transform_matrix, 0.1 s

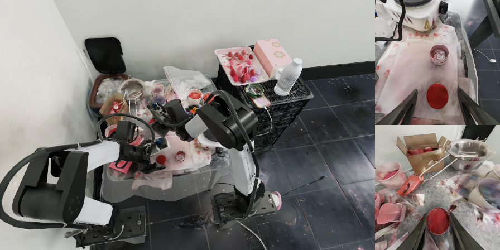R 391 70 29, 54 66 -52, 77 -64 -1, 36. L 216 51 30, 5 -70 -72, -100 -9 2, 69. Camera -123 -2 775, 54 -8 -84, -15 -99 0
right matrix: 0.340 0.772 0.537 0.391 0.395 -0.635 0.664 0.070 0.854 -0.013 -0.521 0.029; gripper: 0.036
left matrix: 0.075 -0.996 0.051 0.216 -0.713 -0.089 -0.696 0.051 0.697 0.016 -0.717 0.030; gripper: 0.069

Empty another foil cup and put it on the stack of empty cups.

right gripper: 0.030
left gripper: 0.072
